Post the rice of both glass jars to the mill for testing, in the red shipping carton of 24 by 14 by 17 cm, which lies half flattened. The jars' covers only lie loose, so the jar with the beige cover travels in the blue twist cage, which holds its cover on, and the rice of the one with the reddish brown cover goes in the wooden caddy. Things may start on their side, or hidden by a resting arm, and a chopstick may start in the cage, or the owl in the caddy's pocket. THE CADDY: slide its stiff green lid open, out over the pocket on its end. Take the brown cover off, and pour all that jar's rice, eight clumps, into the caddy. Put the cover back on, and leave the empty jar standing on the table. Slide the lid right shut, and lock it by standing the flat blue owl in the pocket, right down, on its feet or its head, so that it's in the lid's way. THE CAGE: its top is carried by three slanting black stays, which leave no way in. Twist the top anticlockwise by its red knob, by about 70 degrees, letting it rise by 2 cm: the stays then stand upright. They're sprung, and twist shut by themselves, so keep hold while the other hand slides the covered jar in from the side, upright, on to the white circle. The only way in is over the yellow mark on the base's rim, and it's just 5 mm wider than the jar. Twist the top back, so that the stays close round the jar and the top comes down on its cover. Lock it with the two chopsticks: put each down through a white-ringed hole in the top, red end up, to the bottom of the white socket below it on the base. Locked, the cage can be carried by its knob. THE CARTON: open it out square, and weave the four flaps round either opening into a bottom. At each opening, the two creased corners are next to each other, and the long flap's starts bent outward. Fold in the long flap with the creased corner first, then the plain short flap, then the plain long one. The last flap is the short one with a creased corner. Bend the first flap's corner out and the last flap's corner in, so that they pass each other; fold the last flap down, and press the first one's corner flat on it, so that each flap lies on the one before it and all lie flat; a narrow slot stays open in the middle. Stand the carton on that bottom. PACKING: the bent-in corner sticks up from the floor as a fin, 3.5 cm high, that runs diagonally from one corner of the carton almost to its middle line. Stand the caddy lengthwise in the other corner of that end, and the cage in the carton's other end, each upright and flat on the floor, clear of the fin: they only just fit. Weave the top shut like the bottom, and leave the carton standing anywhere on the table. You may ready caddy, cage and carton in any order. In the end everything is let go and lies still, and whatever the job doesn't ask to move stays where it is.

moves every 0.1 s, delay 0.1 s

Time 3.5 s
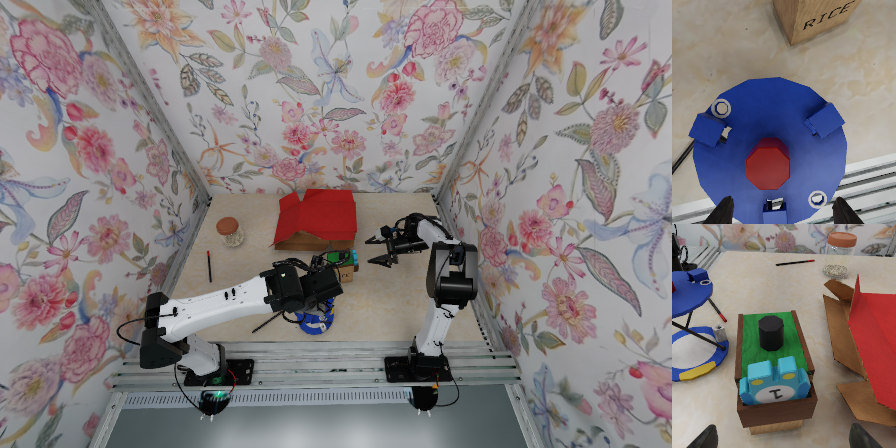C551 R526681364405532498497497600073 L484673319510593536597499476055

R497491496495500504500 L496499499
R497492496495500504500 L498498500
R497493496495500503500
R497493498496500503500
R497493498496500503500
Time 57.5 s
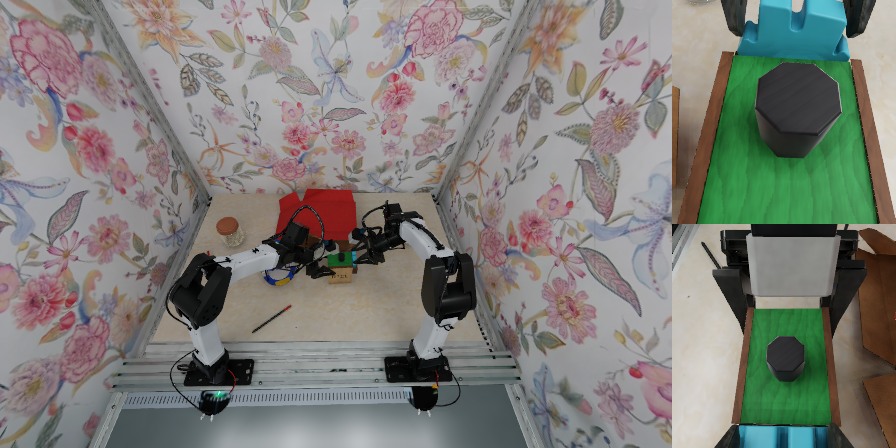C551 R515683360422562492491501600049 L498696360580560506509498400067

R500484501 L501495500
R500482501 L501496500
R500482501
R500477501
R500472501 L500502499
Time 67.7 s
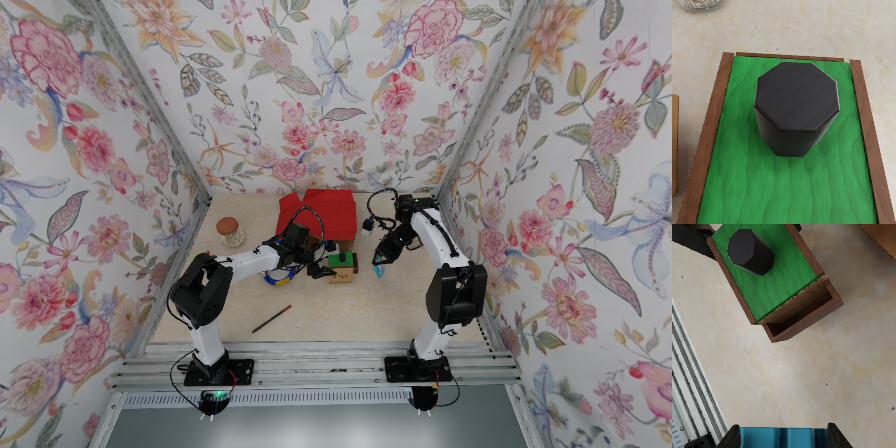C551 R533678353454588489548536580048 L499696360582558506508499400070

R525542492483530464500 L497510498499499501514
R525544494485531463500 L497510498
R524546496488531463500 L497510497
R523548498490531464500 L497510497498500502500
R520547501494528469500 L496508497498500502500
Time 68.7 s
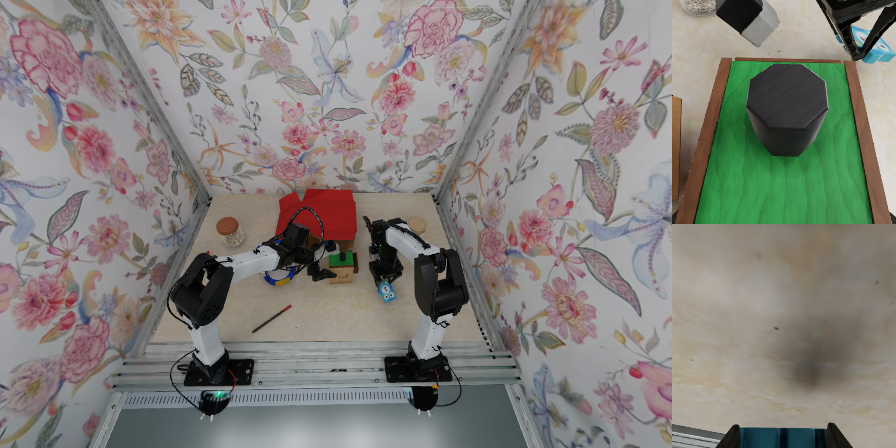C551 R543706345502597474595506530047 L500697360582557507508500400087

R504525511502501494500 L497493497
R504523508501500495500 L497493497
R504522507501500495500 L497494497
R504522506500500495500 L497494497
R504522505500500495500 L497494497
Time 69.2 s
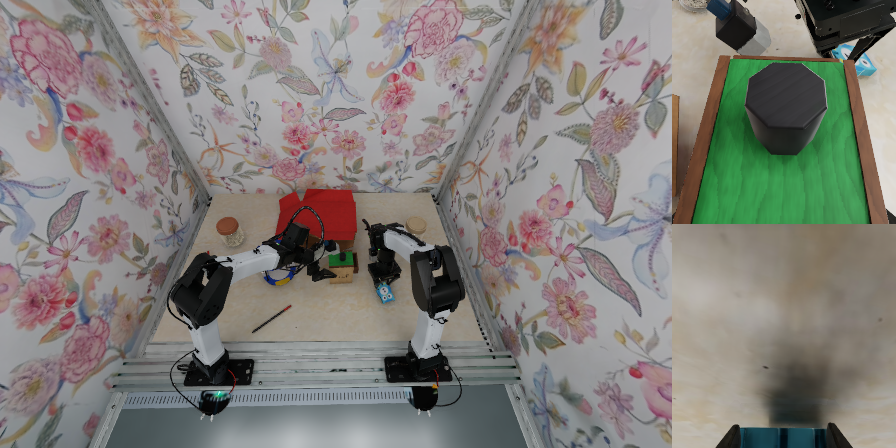C551 R543712347503597476596504528047 L499696360581558506508499400087

R504523505499499495500 L497494497
R505520503499499495500 L497494498
R505516503499499495500 L497494498
R505512502499499495520 L497494498
R505511502499499495520 L497494498
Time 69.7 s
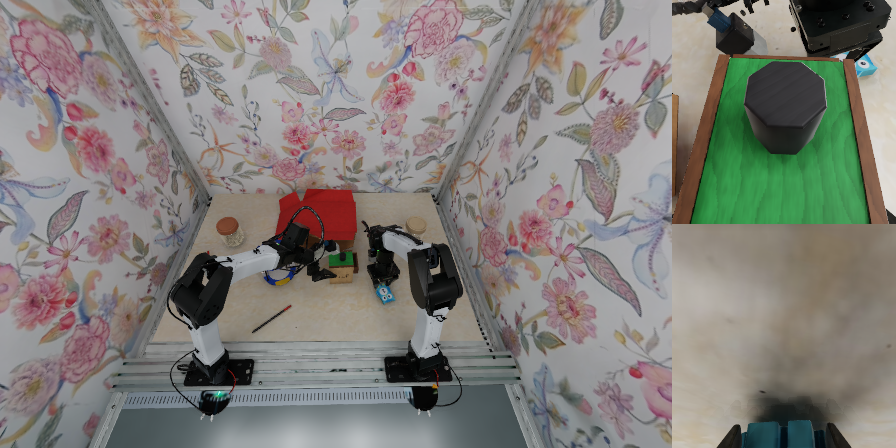C551 R542715347503597476596504528051 L499697360581558506508499400087

R505511502499499495511 L497494498
R505510501499499495500 L498493498
R505510501498499495500 L499493499
R506510500498499495500 L499494500
R505495501506499497500 L499496500
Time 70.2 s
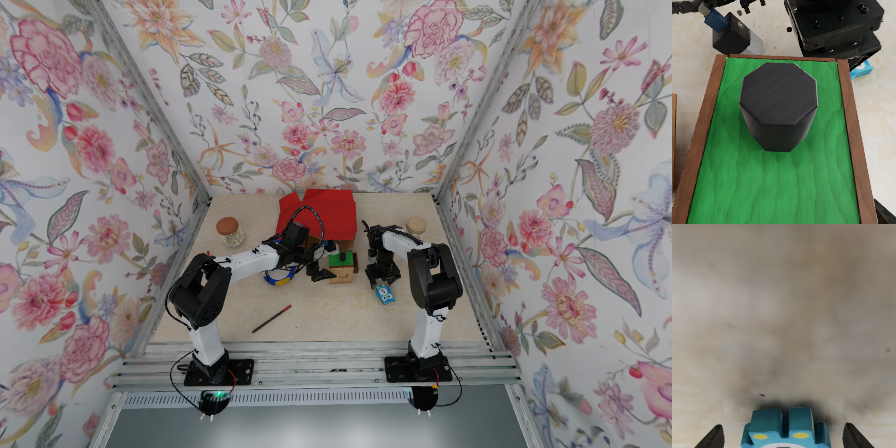C551 R542716348503597477596504528066 L499696359581558505508498400087

R505480502514499499500 L499497500
R504464504521500501500 L499497500
R503453510527500503500 L499497500
R503469511520500501500 L499497500
R503489508510500498500 L499497500
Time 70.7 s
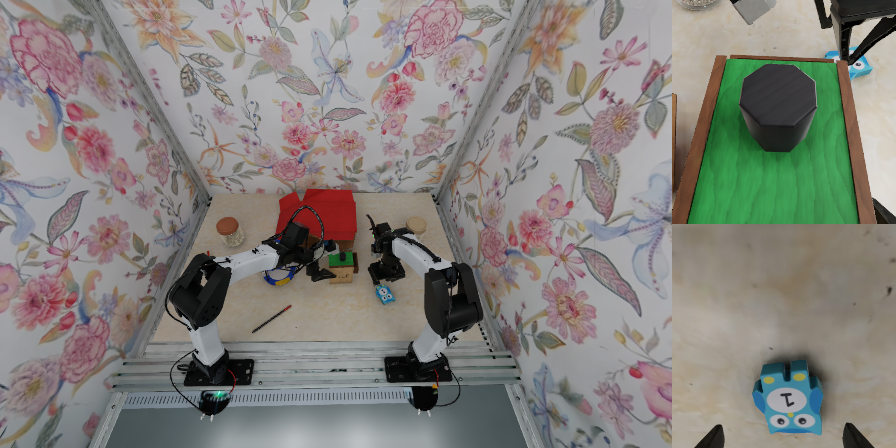C551 R543704347497600496596504528066 L499696359581559505508498400087

R504505507502500496500 L499497500
R504509506500500496500 L499497500
R504509506500500496500 L499497500
R504508506501500496500 L499497500
R504508506501500496500
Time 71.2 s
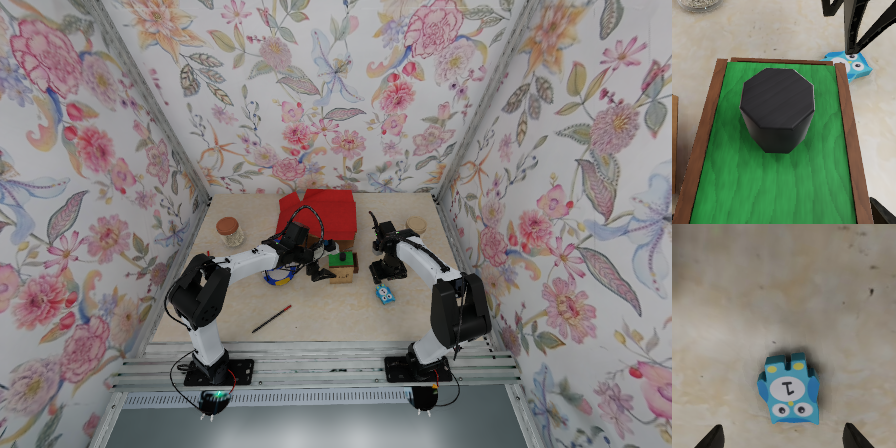C551 R543701347496600501596504529066 L499695359581558505508498400087

R504508506501500496500
R504507507501500496500
R504506507501500496500
R504506507501500496500
R504506506501500496500
R504506506501500496500
R504506507501500496500
R504506507501500496500
R504506507501500496500
R502499510506503499500
R500492513512505503500
R495478517522507509500
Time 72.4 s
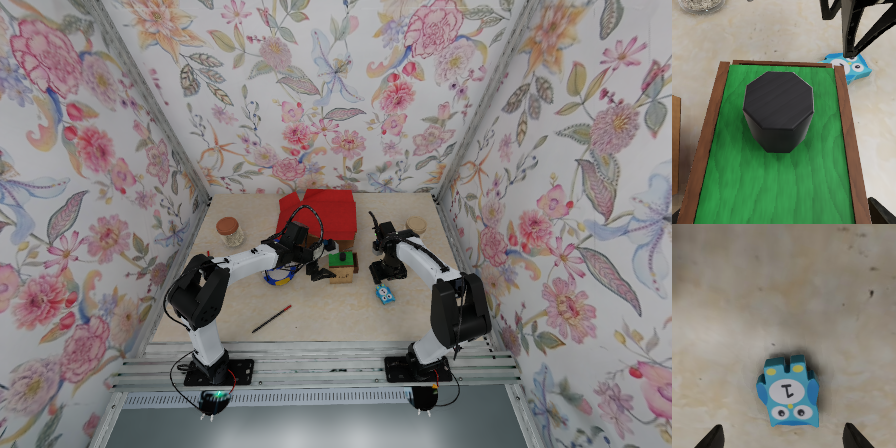C551 R543702347496600502596504528066 L499695359581558506508498400088

R490464521530509515500
R481457524535506521495
R475457525536503524495
R468462523535497525494
R463462523536492525494
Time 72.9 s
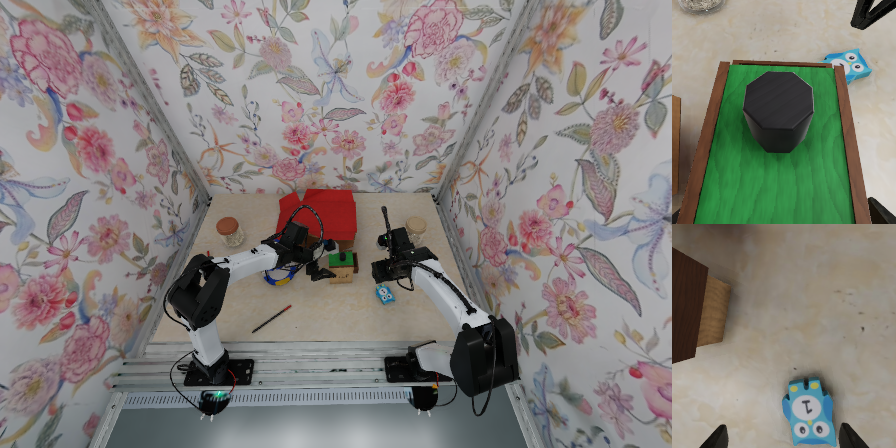C551 R538691349477591536596514526061 L499695359581558506508498400088

R458462522537486523494
R454460521538481521494
R451461520540477517495
R451461519542475514500
R455465518541477509500
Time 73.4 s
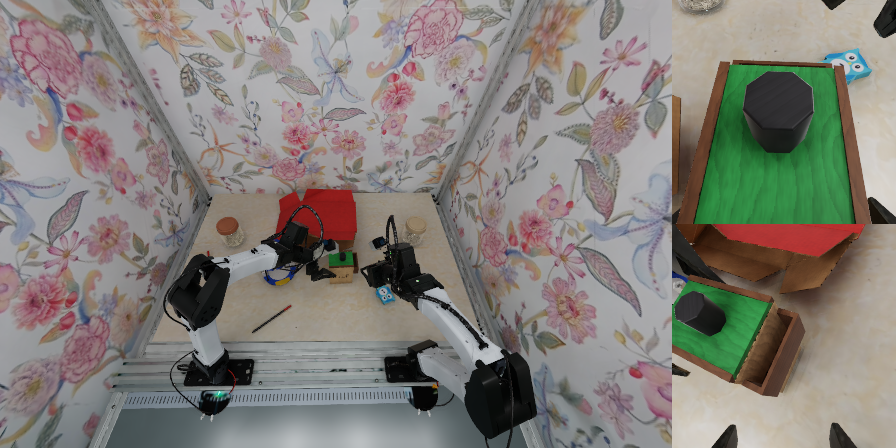C551 R525685351449565556584524549051 L499695359581558506508498400088

R460465517541479507500
R468466517536484505500
R475471515531487503500
R484473513523492503500
R489476510517495503500
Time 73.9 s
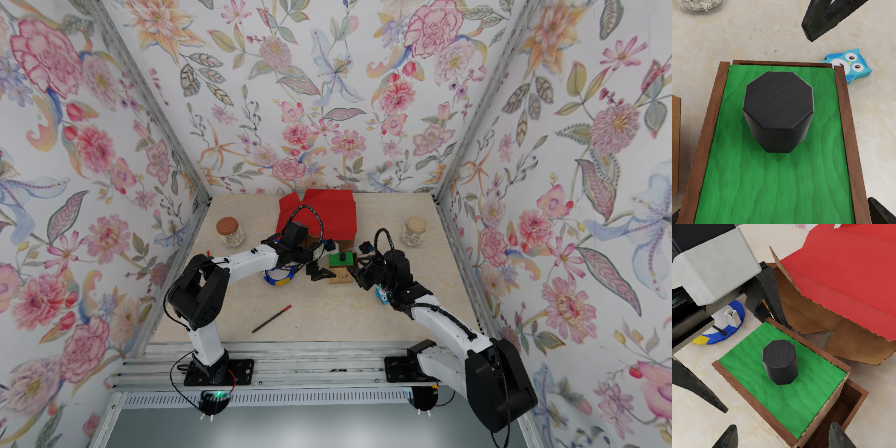C551 R513682353432542560569508572051 L499695359581558506508498400088

R493480508512497503500
R495485506509498502500
R496488505507499502500
R496489505507499501500
R497490505506499501500
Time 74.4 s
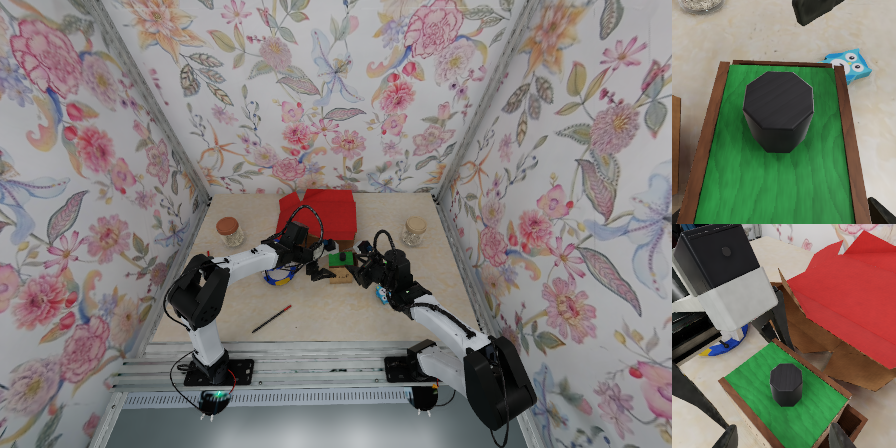C551 R512679354430537561567504574051 L499695359581558506508498400088

R497490505506499502500
R497490505506500502500
R497490506506500502500
R497490506506500502500
R497490506506500502500
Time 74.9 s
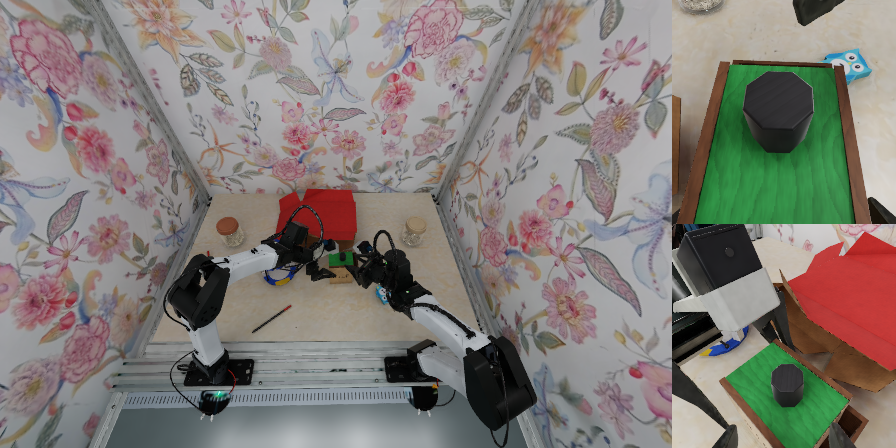C551 R512679354430537561566503575051 L499695359581558506508498400088

R497491505505500501500
R497491505505500501500
R497491505505500501500
R497491505505500501500
R498491505505500501500
R498491505505500501500
R498492506505500501500
R498492505505500501500
R498492505505500501500
R498492505505500501500
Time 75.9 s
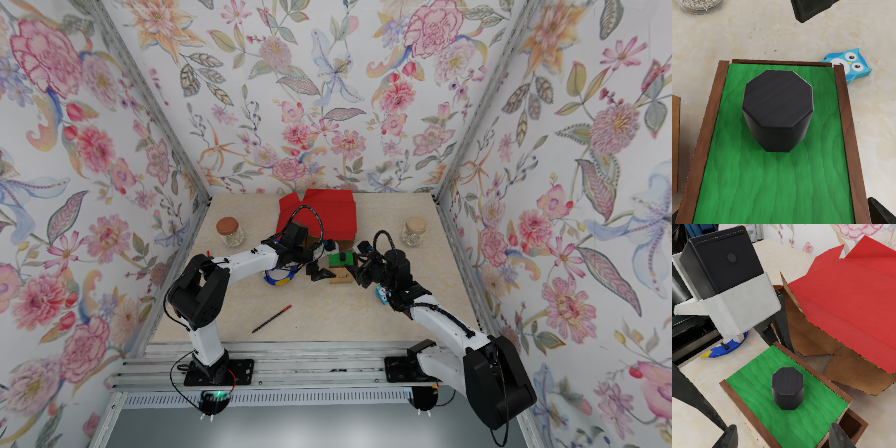C551 R512679354429536561566503575051 L499695359581558506508498400088

R498492505504500501500
R498492505504500501500
R498493505504500501500
R498492505504500501500
R498492505504500501500
R498492504504500502500
R498492505504500502500
R498492504504500502500
R498492504504500501500
R498493504504500501500
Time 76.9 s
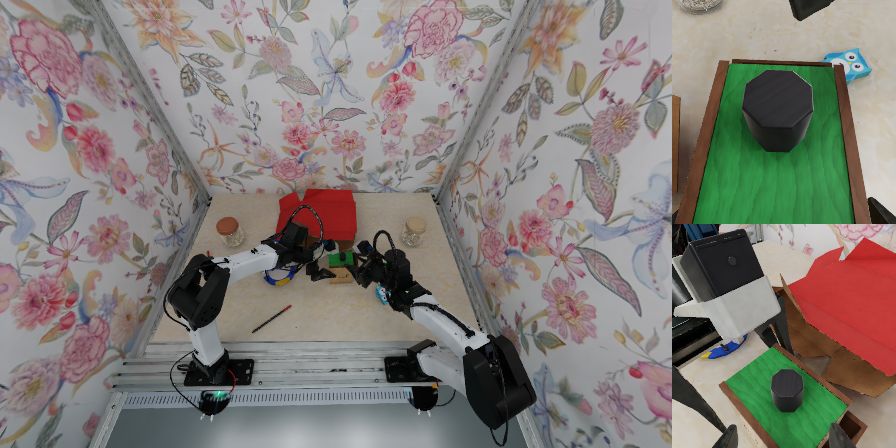C551 R511678355429536561566502575051 L499695359581558506508498400088

R499493504504500501500
R499493504504500501500
R499493504504500501500
R498493504504500501500
R499493504504501501500
R499494504503501501500
R499495503
R499495503
R499495503
R500495504
R500495504
R500495504
R495500509502502501500
R489506514502502501500
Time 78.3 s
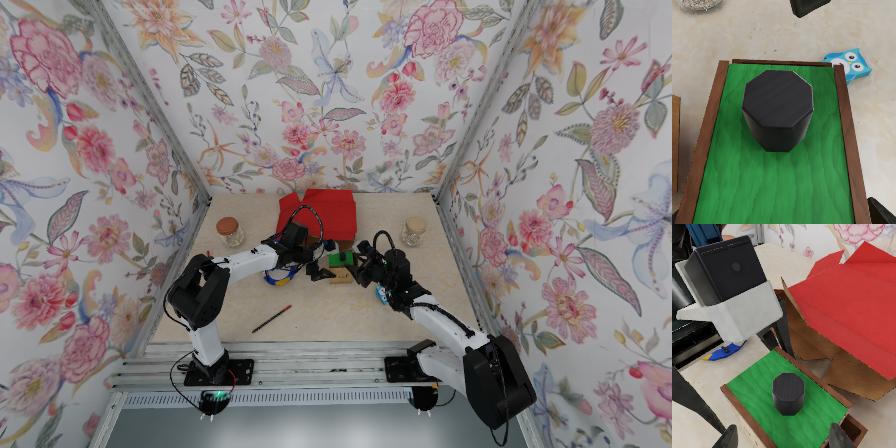C551 R511678355429535561566502575051 L499695359581558506508498400088

R485510517503503501500
R486507519503504502500
R488499520505505503500 L501500502500502500500
R490495520505505503500 L501499504500504500500
R493495516503504502494 L501499504500503500494
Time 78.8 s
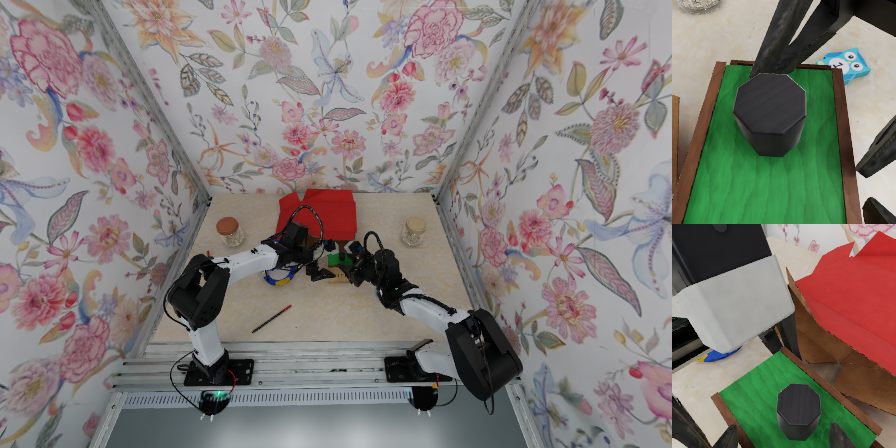C551 R505684358428535560565501576051 L498695359581558505507498400088

R498496513502504501494 L503499504500502500494
R502496510501505501488 L504501501500502500488
R503497509501505500488 L505502499499502500488
R503497508501504500490 L505502499499502500492
R502497508500504500500 L505502499
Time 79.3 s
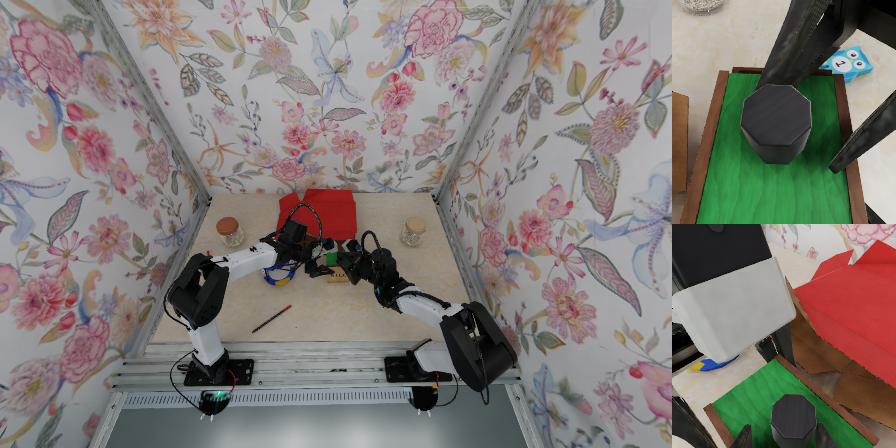C551 R503683360428533561565500576034 L498694360581558505507500400072

R501498507500503500500 L505502499
R501497507500503501500 L505502499
R501497507500503501500 L505502500
R501497507500503500500 L504502500
R502497507500503500494 L503502501500501500494
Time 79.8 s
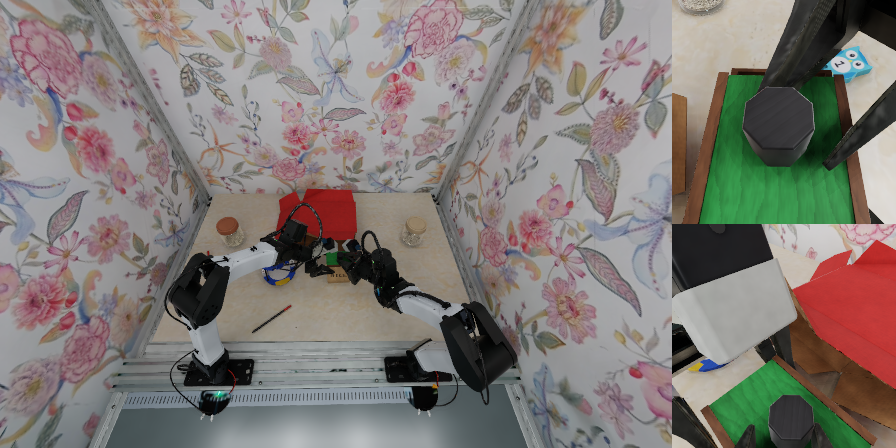C551 R504683360429533562565500576031 L498694360581558504506499400071

R502497507500503500494 L502501500500501500494
R501497507500503500488 L502501501500501500488
R501498507500503500488 L502501501500501500488
R501498506500502500488 L502501500500500500494
R501498506500502500494 L502501500500500500494
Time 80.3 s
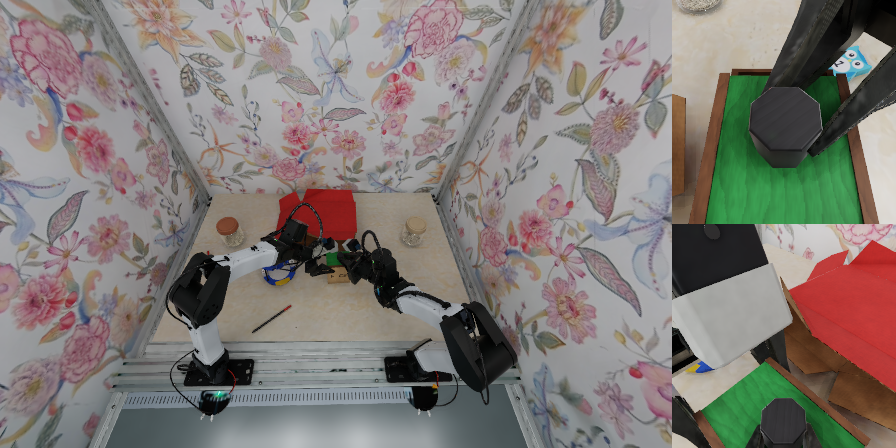C551 R504683360429533563566500575022 L498694360581559504506499400066

R501498506500502500494 L502501500500500500494
R501498506500502500494 L502501501500500500504
R501498506500502500504 L502501501
R509502509499506499500 L497505502499499501500
R518506512499510498500 L494508503498498503500
R527507512498510497500 L492510503497497504500
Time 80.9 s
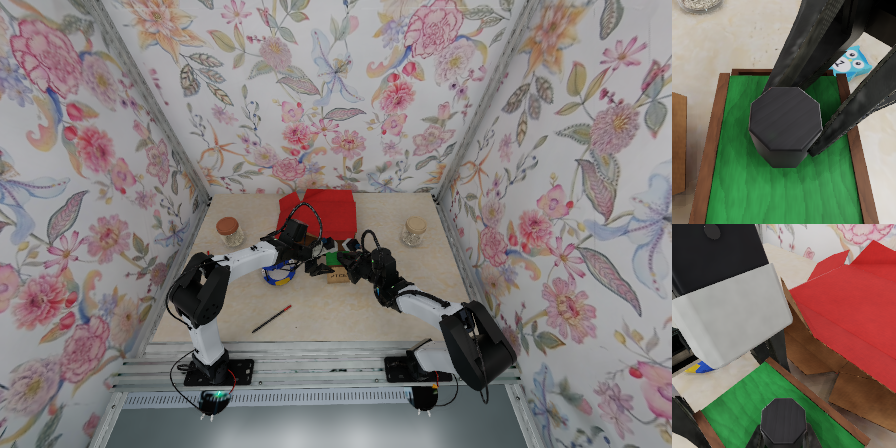C551 R504683361429533562566500575022 L498694361581559504506499400066

R537508513498511497500 L492512501497497505500
R543507512498511497500 L492512501497497505500
R544507510499512497500 L493512499497498505500
R543506509499512497500 L494512499497498505500
R540505509499512498500 L494512499497498505500
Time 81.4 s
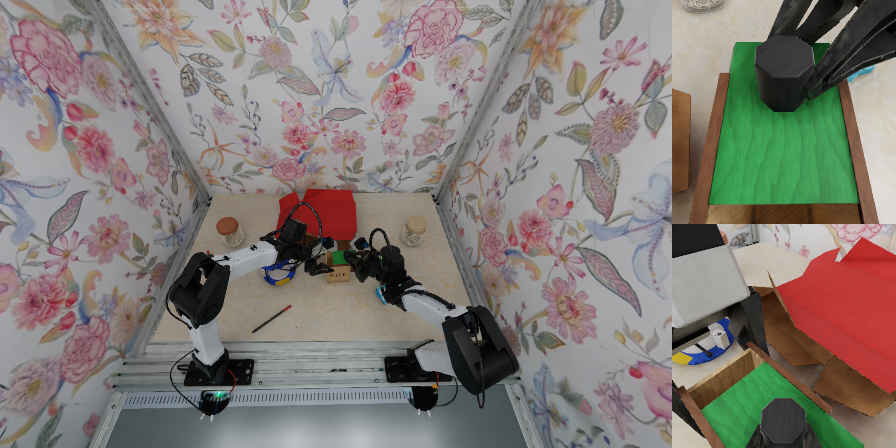C551 R511683362429534562566500575022 L497694361581559504507499400066

R537505509499511498500 L494512499497498505500
R535505509499511498500 L494512499497498504500
R532504509499511498500 L494511499497498504500
R531504508499511498500 L494512499497498504500
R530504508499512498500 L493512499497498505500
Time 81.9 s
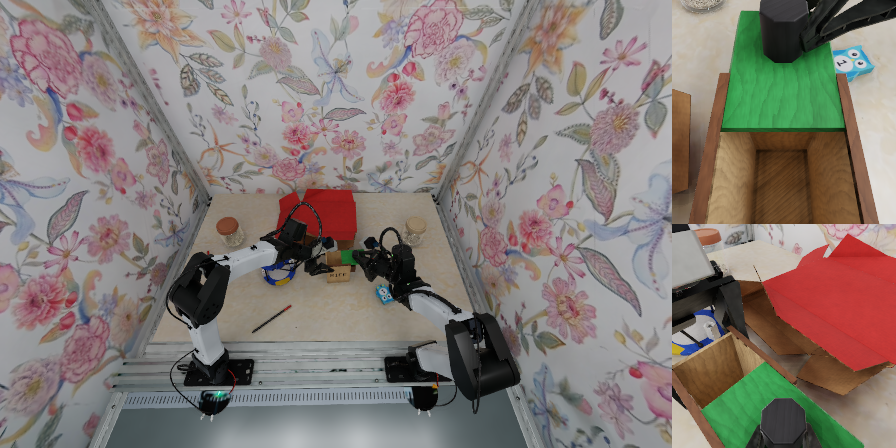C551 R518683362429534562566500575022 L497694361581559504507498400066

R531504509500512498500 L492513499497497505500
R530504509500513498500 L492513499497497505500
R531504510500513498500 L491514499496497506500
R529504510500513498500 L490514499496497506500
R528504510499514498500 L489515500496496506500
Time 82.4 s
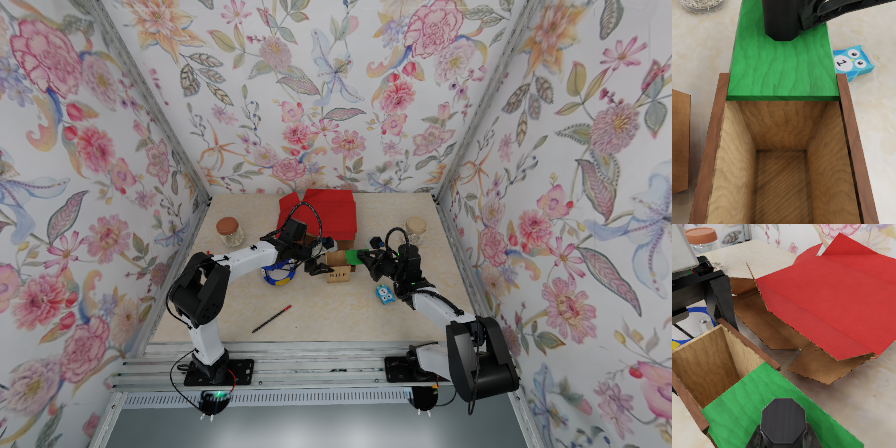C551 R522683363429534562566500575022 L497694361581559504506499400066

R526504510499514497500 L489515500496496506500
R526504510499514497500 L489515500496496506500
R516502506500509499500 L495510498498499504500
R505499502500505500500 L502504497499501501500
R502498500500503501525 L503503497500501500500
R499497498501501501525 L505501497500502499500
R498497498501501502515 L504501498500501500525
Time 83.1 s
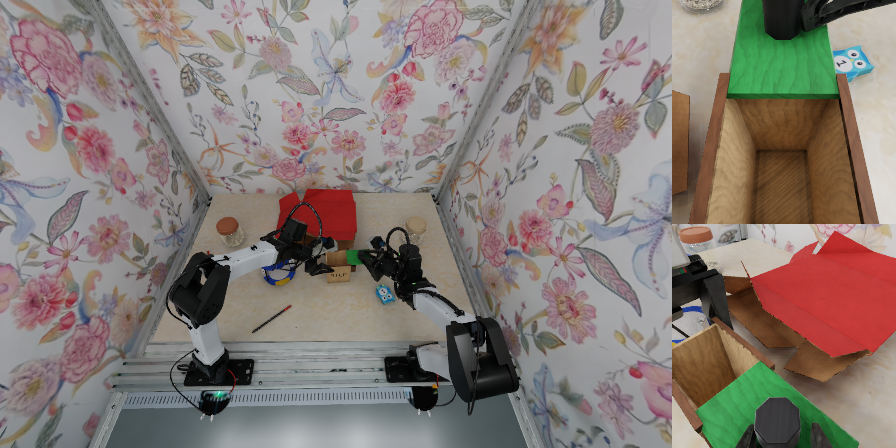C551 R523683363431534563568500574038 L498694361581559504506499400066

R499496497 L503501499500501500525
R499496498 L503501499500501500515
R499497497 L503501499
R499497497 L503501500
R499497497 L503501500
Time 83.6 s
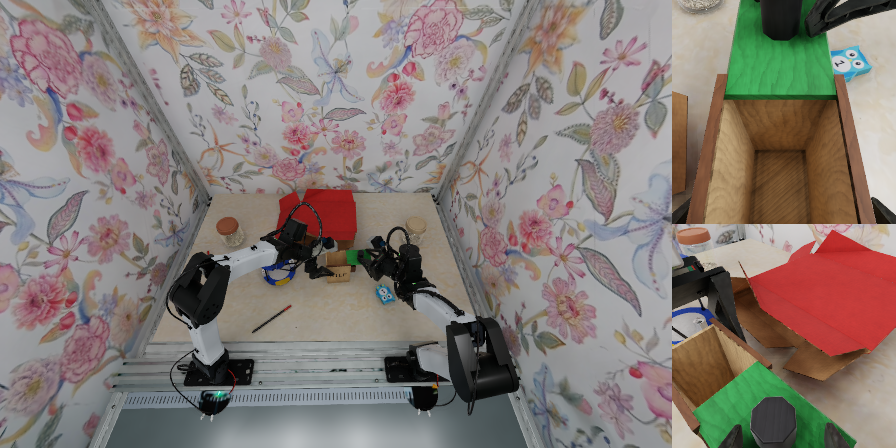C551 R523683363431534564568501573045 L498694361581559504506498400089

R510487487 L503501500
R520477477 L503501500
R528470468 L499492500
R530473463499497500500 L495482500
R516491471495495499500 L491473500
R503501480494494500500 L489466499
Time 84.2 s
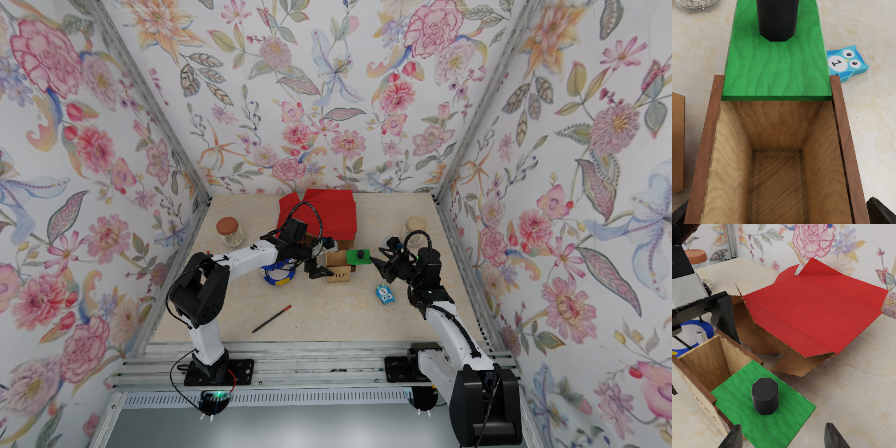C551 R533672357434529569572497569045 L497693360581559502505497400089

R494507487494493500500 L485460499
R495505491496495500500 L484456500503499498500
R496502494498496500500 L487467500
R497499496499497500500 L492479499
R497498497500497500500 L495489499
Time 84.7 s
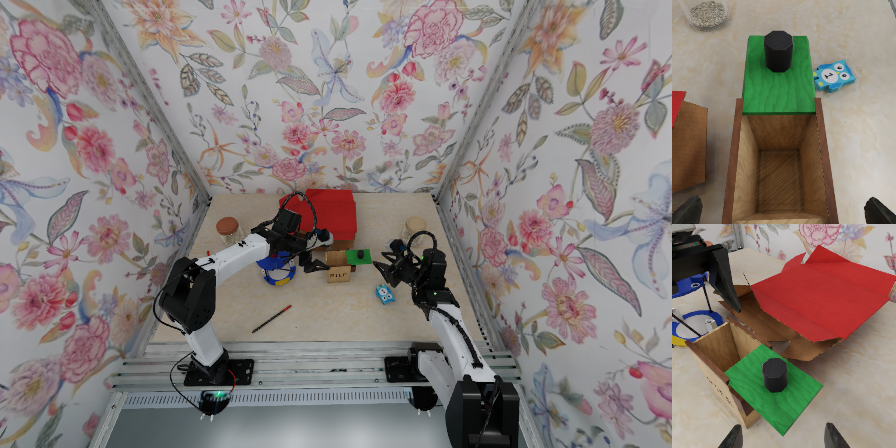C551 R534673354432533566570501571045 L494683360581558503505498400089

R497497497500497500500 L496492500
R497496497501497500500 L497491501
R497496498501497501500 L497490502
R497496498501497501500 L497490502
R497496498501497501500 L497490502
R497495498501497500500 L497490502
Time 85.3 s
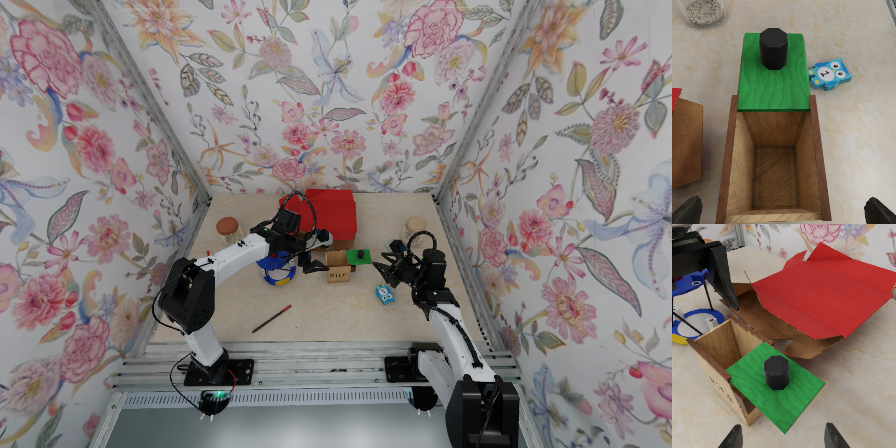C551 R534674353432533565570502572045 L493683359581559502504497400089

R497495498501497500500 L497490502
R497495498501497500500 L497490502
R497496498 L497490502
R497496498 L497490502
R498497498 L498490502
R498497498 L498491501
R498497498 L500495501
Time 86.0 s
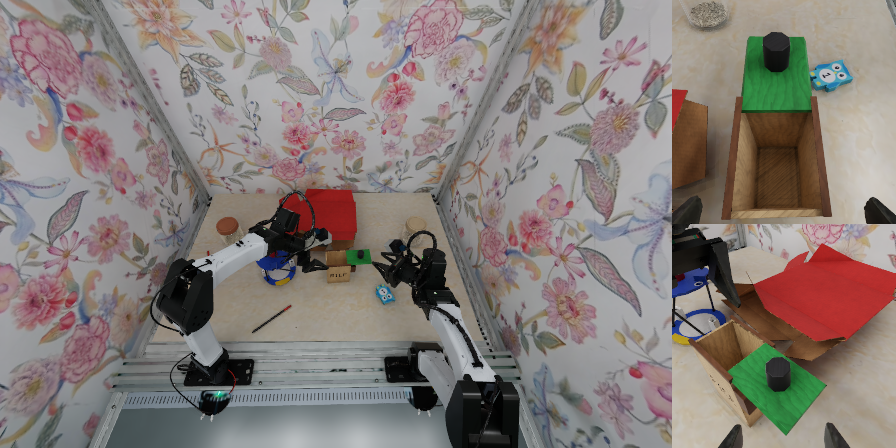C551 R534673353431533565569501572045 L493681360581559503505498400089

R498497498 L500498501
R499497499
R499497499
R499497499
R498498499
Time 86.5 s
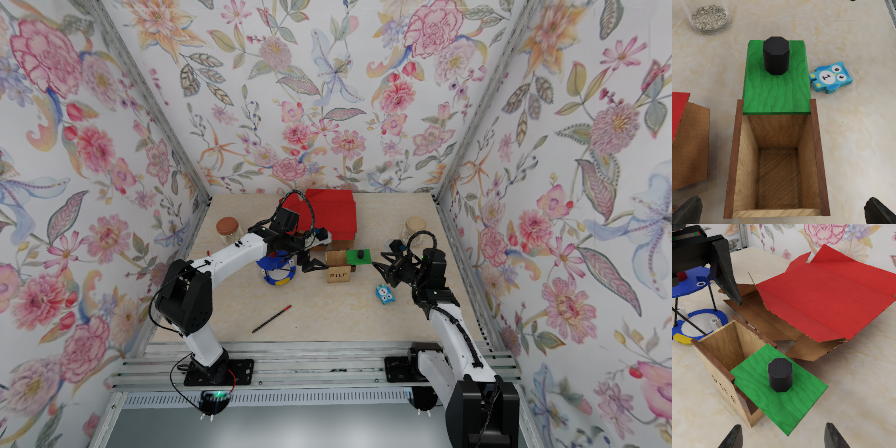C551 R533673353431533564568501573045 L493681360581558503505498400089

R498498499
R499498499 L488494507498493500500
L476490514496487499500
R500498499 L456486525493476499500
R499498499 L443486531490468500500
R499498499 L436493535489463501500
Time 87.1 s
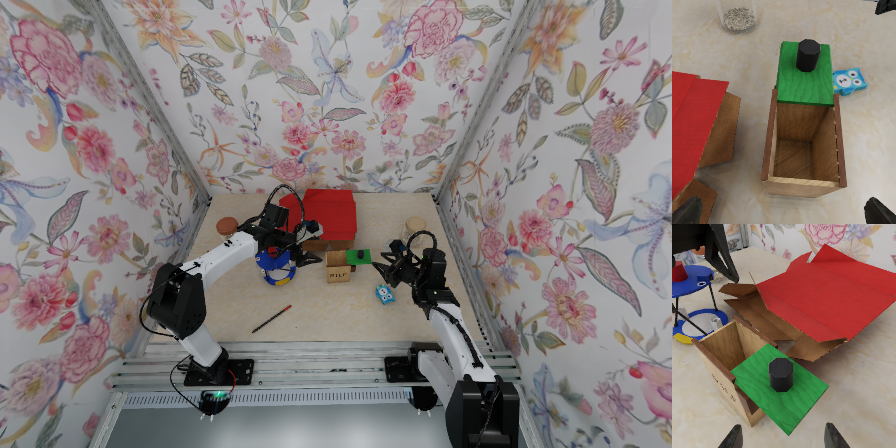C551 R533673353431533564568501573045 L484675365581556513519497402089

R499498499 L434498538490461502500
R499498500 L433506539491460502500
R499498500 L432509541494460503500
R499498500 L430510541497460504500
L428509541499460504500
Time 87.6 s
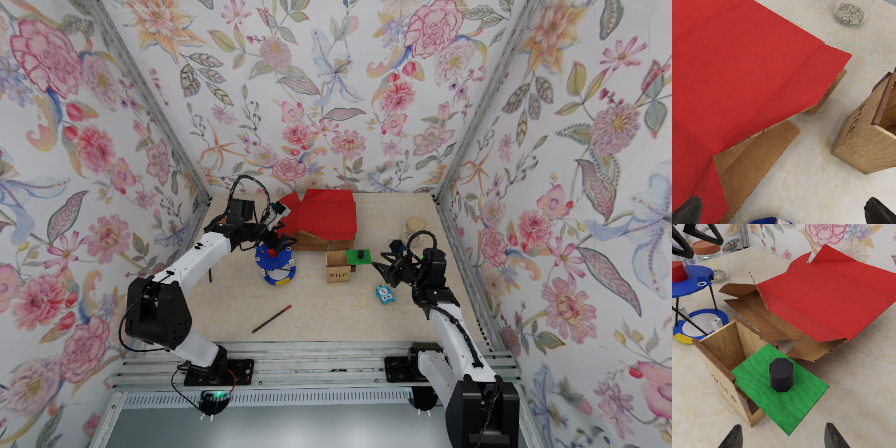C551 R533673353431533564568501573045 L457672380567560544562489422089

L425509538501461505505
L423510537503461505505
L421512532504461506500
L420512528505461506500
L418513522505460505500
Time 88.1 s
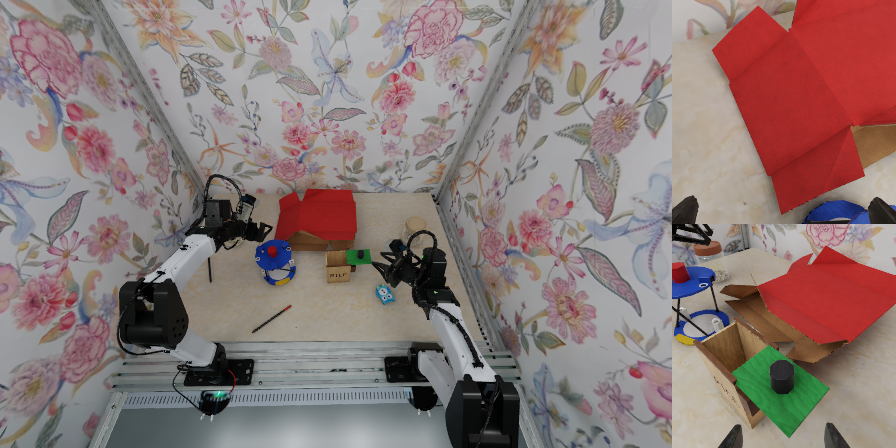C551 R533673353430533564568501573045 L428676392536563569591493458094

L416513518506460505500
L423515511505463504500
L431515506505466503500
L446514504504472502500
L456513503504477502500
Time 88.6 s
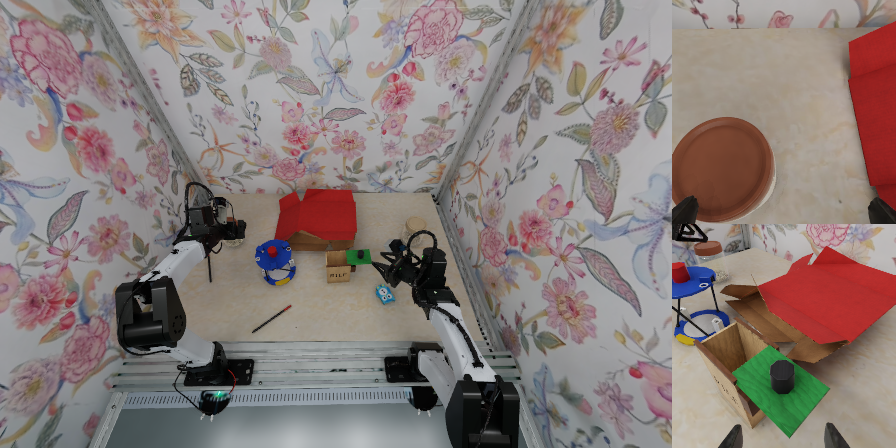C551 R533673353430533564568501574045 L400681395502562579600498499094

L472509503503484502500
L482510503502489502500
L489510503501493501500
L492511502500494501500
L493511502500495501500
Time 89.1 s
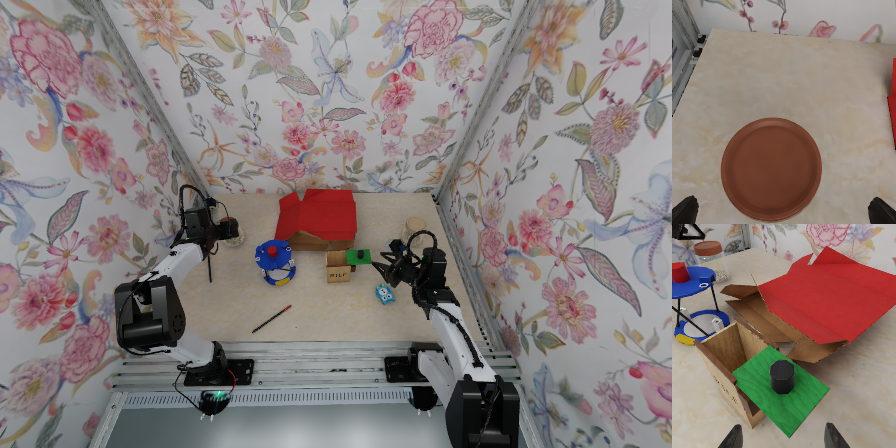C551 R533673353430533564568501574045 L393681395491559581599499512094

L493512501499495501500
L494512501499495501500
L494512501499495501500
L494512501499495501500
L494512501499496501500
L494512501499496500500
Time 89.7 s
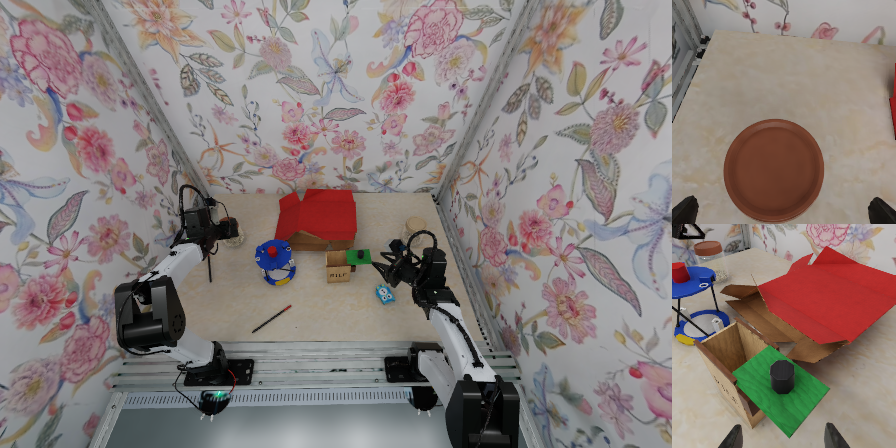C551 R533673353430533564568501574045 L393681395490558581599499512094

L495512501499496500500
L495512501499496500500
L494512501499496501500
L495512501499496501500
L495512501499496501500
L495512501499496501500
L495512501499496501500
L495512501499496501500
L495512501499497500500
L497508501
L499503501
hold
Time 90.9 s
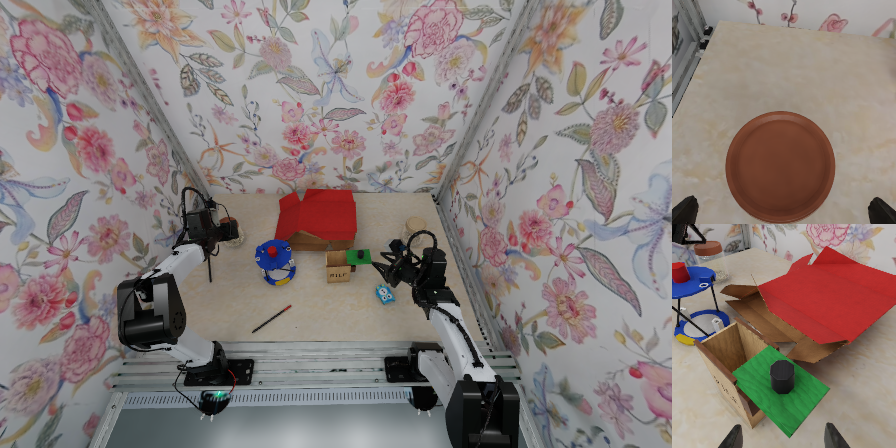C551 R533673353430533564568501574045 L392684395488559579599500515094

hold
hold
hold
L498509508
L496517515
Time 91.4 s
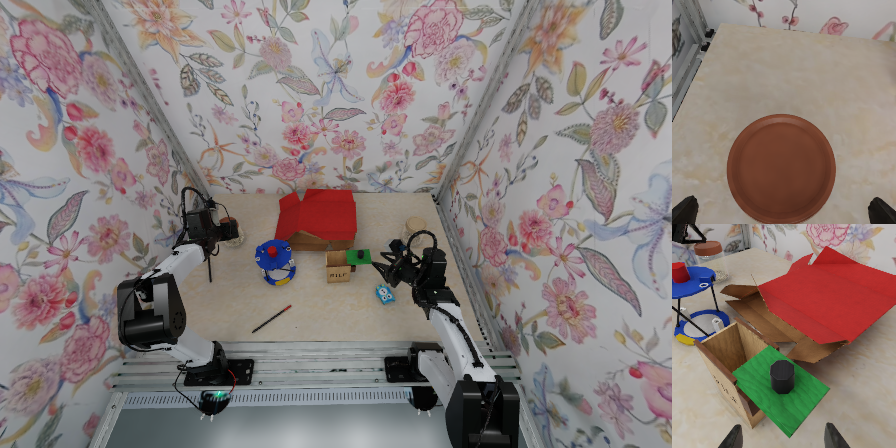C551 R533673353430533564568501574045 L392684396488559580599500515094

L495523521
L494520523
L494508523503499501500
L495498523506500501500
L495490518506500501500
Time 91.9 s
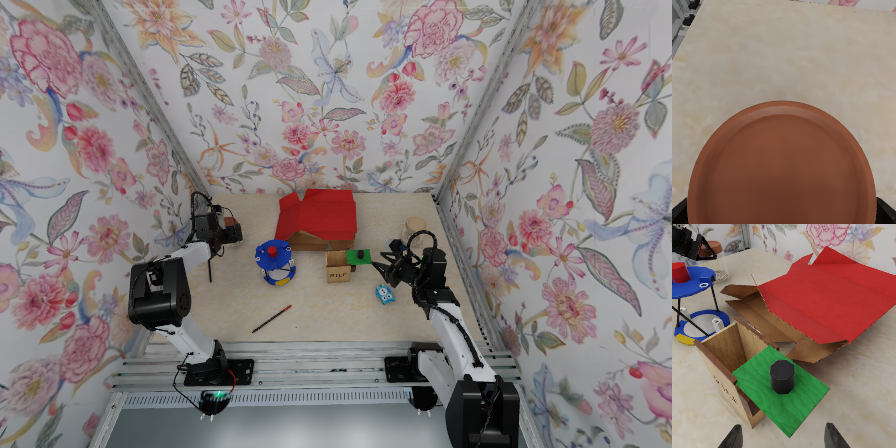C551 R533673353430533564568501574045 L391696401488563577599500516094

L497488513505500501500
L498488510504500501500
L498489508503500501500
L498490507
L498491507
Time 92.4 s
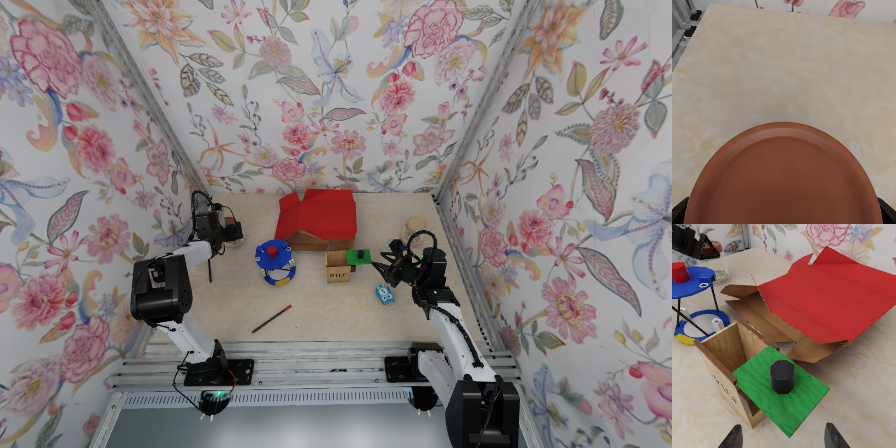C551 R533673353430533564568501574045 L390696403487561578599500516094

L498491506
L498492506
L498492506
L498492506
L498492506
L498493506
L498493505
L499494504
L499496503
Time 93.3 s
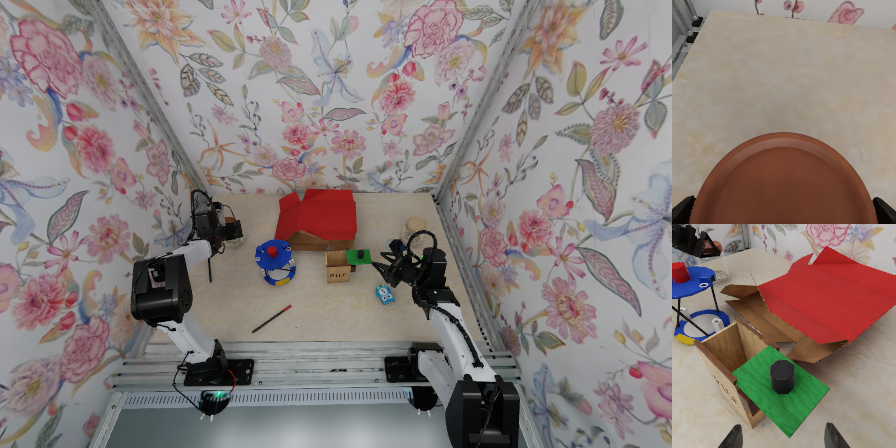C551 R533673353430533564568501574045 L390695404487560579599500516094

L499496503
L499496503
L499496503
L499496502
L499498502
L499498502
L499498501
L499498502
L499498502
L499498501
L499498501
L499498501
L499498501
L499498501
L499498501501500500495
L499498501501500500495
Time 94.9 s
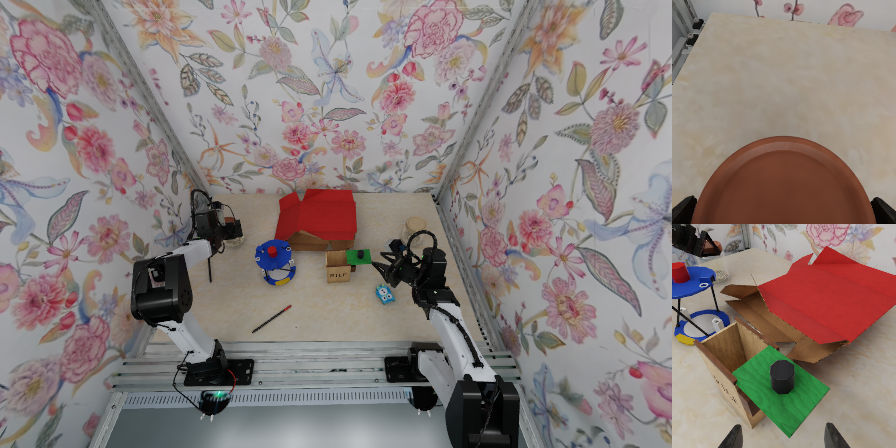C551 R533673353430533564568501574045 L390694404487560579599500516093

L499498501501500500494
L499498501501500500494
L499498501501500500494
L499498501500500500494
L499499501500500500494
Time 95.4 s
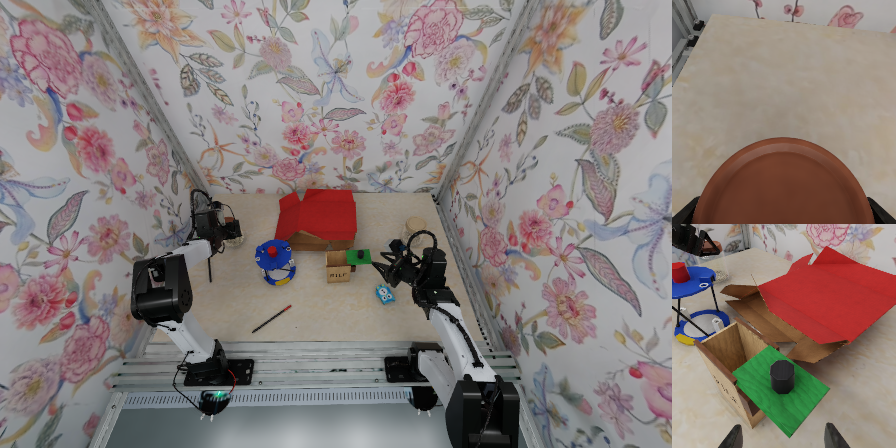C551 R533673353430533564568501574045 L390694404487559580599500516084

L500499501500500500495
L500499501500500500495
L500499501500500500507
hold
L500488501
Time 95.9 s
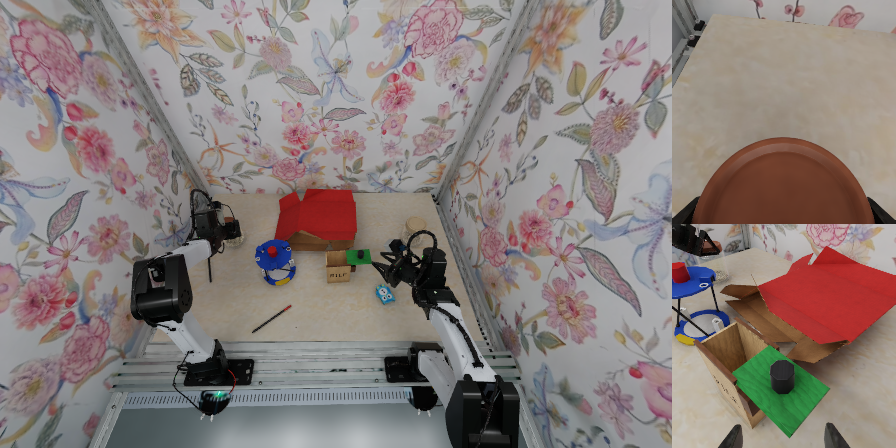C551 R533673353430533564568501574045 L390694404487559580599500516084

L500477501
L501471497
L503468492
L510471475500503500500
L516475462499505500500
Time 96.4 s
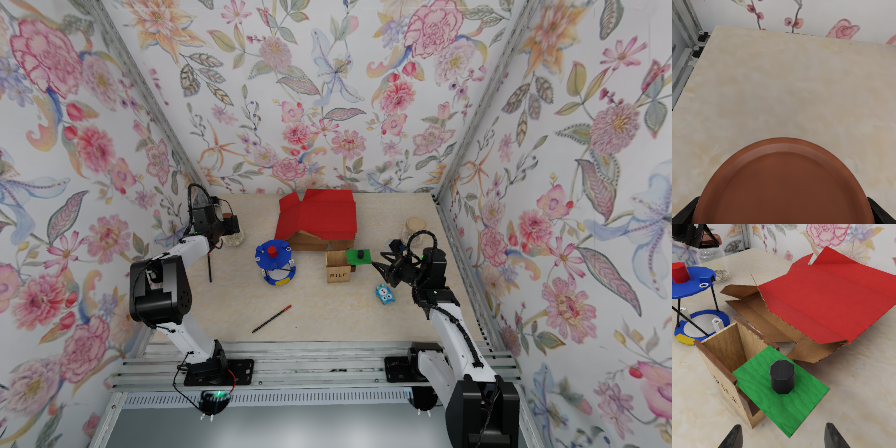C551 R533673353430533564568501574045 L389688405487559580599500516084

L524485447498507500500
L529498440496508500500
L532506437495510500500
L534507438495511500500
L536506439496512500500
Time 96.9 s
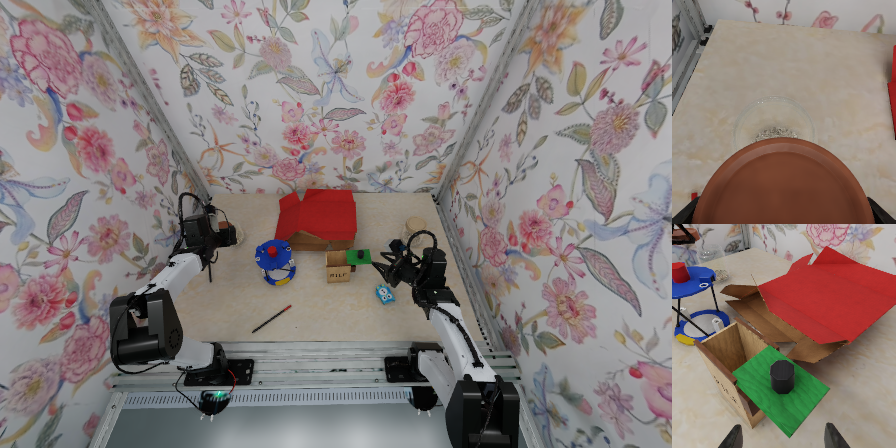C551 R533673353430533564568501574045 L395682386490559580599500512084

L535505439497511500500
L535508438496511500500
L534510438495511500500
L533512437494511500500
L532514436493511500500
